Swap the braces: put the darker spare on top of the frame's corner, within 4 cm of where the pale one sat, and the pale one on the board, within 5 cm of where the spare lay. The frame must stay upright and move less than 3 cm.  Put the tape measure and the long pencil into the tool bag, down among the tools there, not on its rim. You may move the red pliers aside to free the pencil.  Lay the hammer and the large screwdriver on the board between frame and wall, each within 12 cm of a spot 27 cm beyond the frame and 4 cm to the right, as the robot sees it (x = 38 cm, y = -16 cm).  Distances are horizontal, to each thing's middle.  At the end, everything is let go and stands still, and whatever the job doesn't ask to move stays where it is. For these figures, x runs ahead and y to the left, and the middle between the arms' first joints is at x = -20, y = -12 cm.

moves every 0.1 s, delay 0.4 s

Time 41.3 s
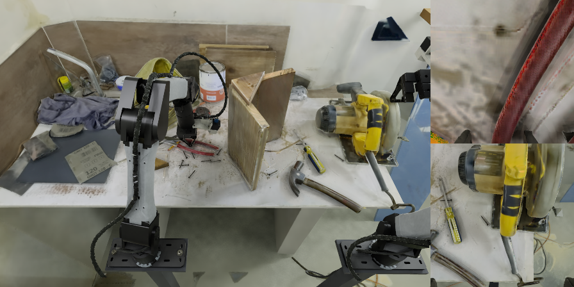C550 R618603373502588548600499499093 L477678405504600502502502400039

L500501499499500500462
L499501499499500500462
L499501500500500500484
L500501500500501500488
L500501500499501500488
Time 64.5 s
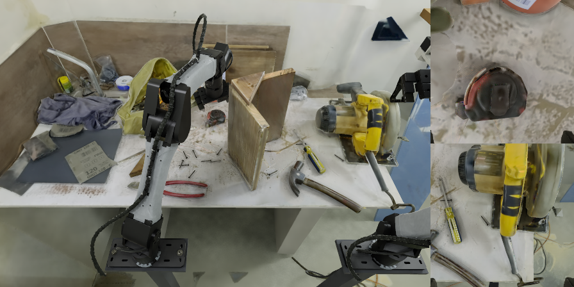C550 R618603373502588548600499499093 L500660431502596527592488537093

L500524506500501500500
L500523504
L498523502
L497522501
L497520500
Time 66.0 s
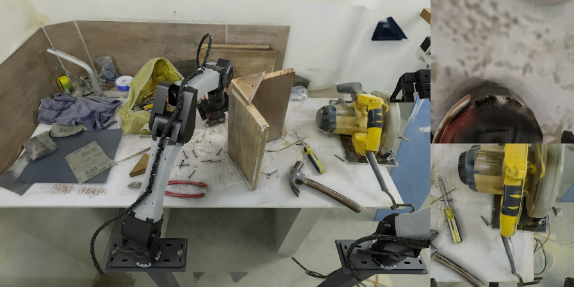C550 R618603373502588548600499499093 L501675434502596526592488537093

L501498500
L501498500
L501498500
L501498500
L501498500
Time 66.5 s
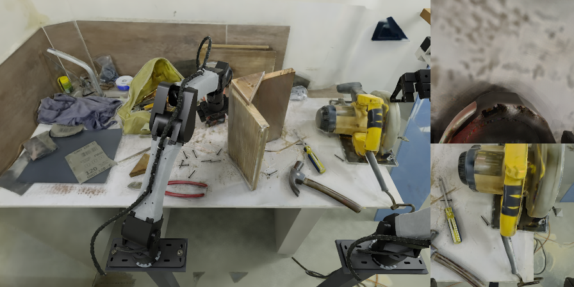C550 R618603373502588548600499499093 L500676434502597525593489536093

L501498500
L501498500
L500498500
L501498500500499500460
L501498500500499500460
L500498500500499500460
L500498500500499500460
L500498500500499500460
hold
L500498500
hold
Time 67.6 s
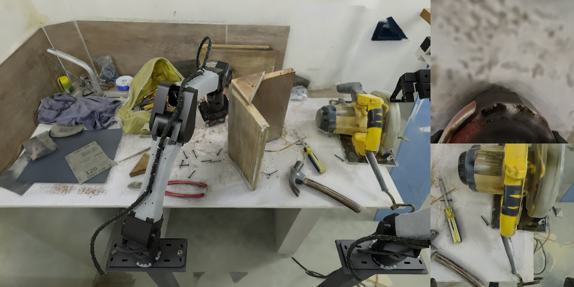C550 R618603373502588548600499499093 L500676434502597525593489536074

L500498501
L500498502
L500498503
L501498503
L501499503
L501499503
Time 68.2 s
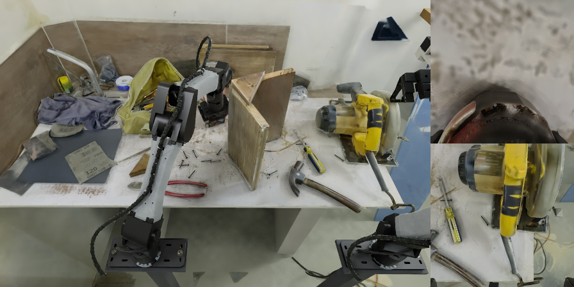C550 R618603373502588548600499499093 L500676434501597524592490537074

L500499503
L500476505504500500490
L500452507505501499490
L492440499505506502490
L483437489504512505490
L472432476502519508490
L464419472503524508490
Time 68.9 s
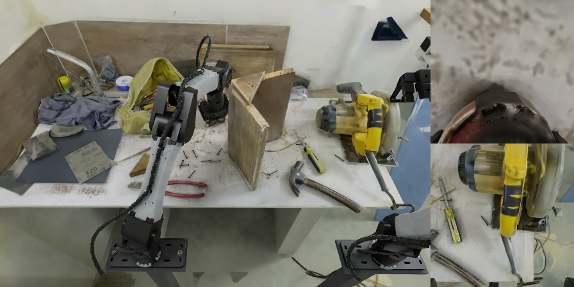C550 R618603373502588548600499499093 L500674434502597525592489537074

L457417470502528507490
L453422467498532506490
L448444472494534504490
L444463478491535503490
L437483487494531503490
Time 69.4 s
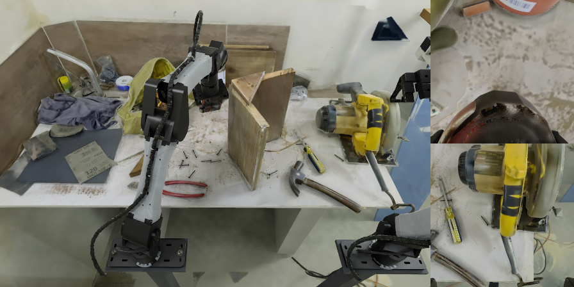C550 R618603373502588548600499499093 L492650431502596529598492519074

L434496496496528504490
L435514501498525505490
L437518506501522505490
L452521502500516503490
L465522499499510501490
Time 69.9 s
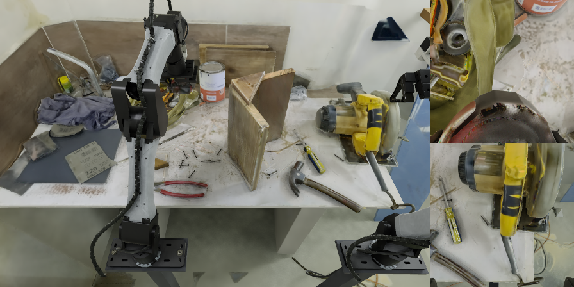C550 R618603373502588548600499499093 L466633429504596526599498490074

L485514499500508499490
L500507500501507498490
L508499502503506498490
L508497502503505497490
L508497500502504497490
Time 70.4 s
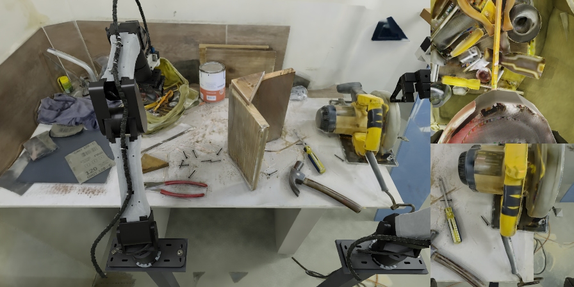C550 R618603373502588548600499499093 L442642428502598521598503480074

L508495500502504497490
L507495499502503498490
L505494499502503499490
L504493499
L502489500
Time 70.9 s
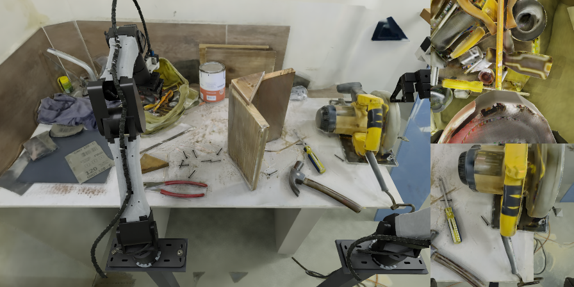C550 R618603373502588548600499499093 L443644429503598521597502477074

L500490500
L500492500
L499497500
hold
L499502500
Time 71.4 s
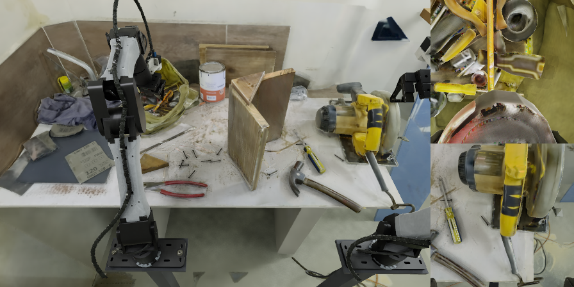C550 R618603373502588548600499499093 L444643429505597522597501474074

L499502500
L499502500
L499502500
L499502500
L499502500
L499502500
L499502500
L499515504501499500490
L499528507502499500490
L499537507
L498534510505499501490
L498522510506499501490
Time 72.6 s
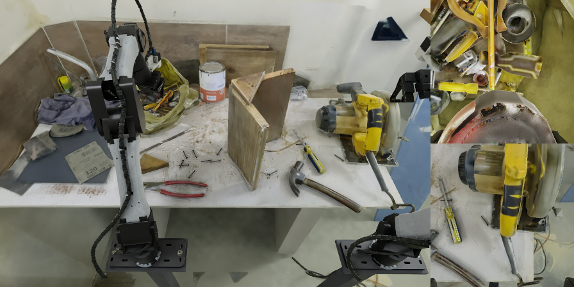C550 R618603373502588548600499499093 L444642429505597523596501474074

L498515509506499501490
L499507508506499501490
L499507505505499501490
L499507501502499500490
L499507499
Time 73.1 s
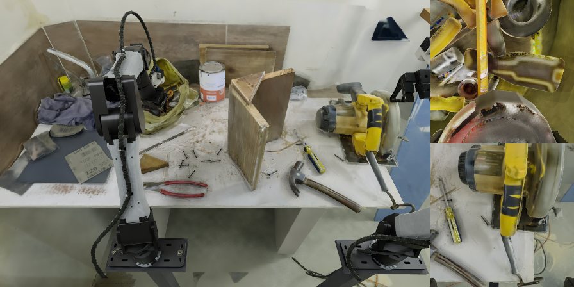C550 R618603373502588548600499499093 L445659429505598520597500474074

L499502500
hold
L499498500
L499498500
L499498500
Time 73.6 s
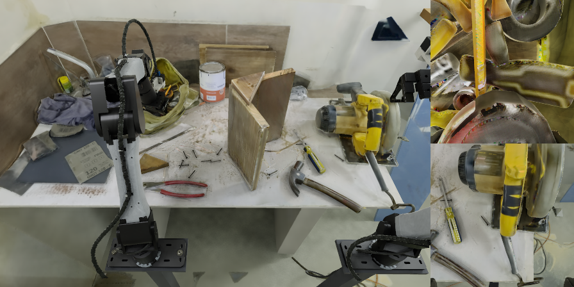C550 R618603373502588548600499499093 L444664429505597522597501474074

L499498500
L499498500
L500498500
L500498500
L500498500
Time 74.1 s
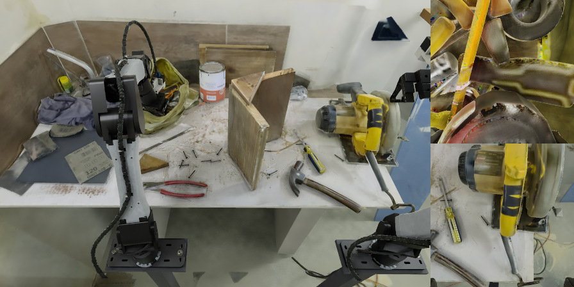C550 R618603373502588548600499499093 L444664429505597522597501474074

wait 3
R490511497501492501460 L500499500499500500514
R480522494502483502460 L500500500499500500513
R467537490505472504477 L500484493497500501512
R459541490509464505500 L499470485495500501500
R456544490512462506500 L502455476493500502500
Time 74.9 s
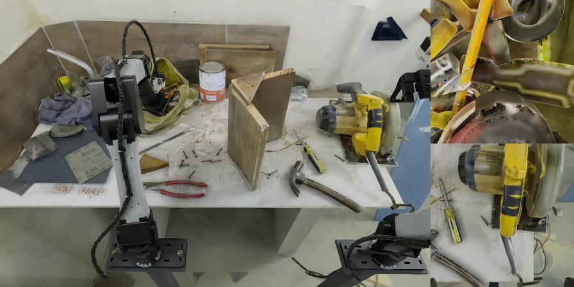C550 R618604373501588548600499499084 L444663429505597523597501474074

R456545490513462506500 L504448469491500503500
R458546490515464506500 L505448467491500502500
R459546490516465506500 L506453467491501500500
R461546491519466506500 L504468473491501499500
R461545491520467506500 L500479480493500498500
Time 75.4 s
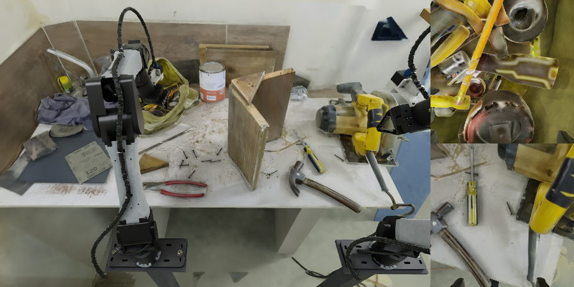C550 R607622364481587546595505530053 L444651428504597525597502475086

R462546491521469505500 L499495488494500498500
R463545490521471505500 L499508494494500498500
R469540488516477504500 L500514496494501499500
R475534487510482504500 L499514498494501499500
R483517494507489503500 L499514499495501499500
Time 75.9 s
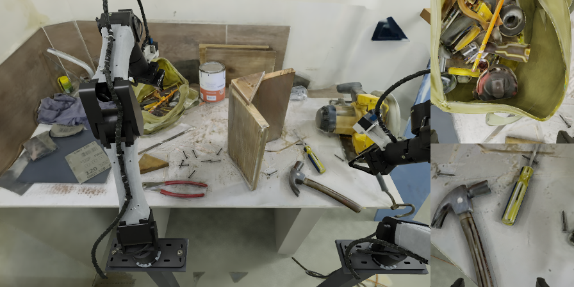C550 R593649354455579543574506567053 L446627423504596528597504474086

R490505499506493503500 L499514499495500499500
R494497502505496502500 L498517499494500499500
R495497501503497502500 L498516499494500499500
R495498499502497503500 L498516499494500500500
R495499498501497503500 L499515500495501500500
